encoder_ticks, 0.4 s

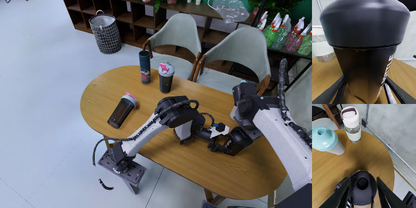R joints 23 86 74 -62 36 59, 323 -203 194, 43 -45 -78, -66 -75 6, 57. L joints -38 141 56 85 49 1, 307 -168 54, 5 -100 0, -100 -5 -3, 76. Camera -119 3 714, 56 28 -78, 46 -89 0
2313,3021,2884,1340,2453,2715,57,1613,3650,2684,3019,2606,2062,76

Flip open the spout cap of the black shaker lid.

2284,3009,2822,1446,2428,2663,58,1613,3657,2677,3016,2600,2058,48
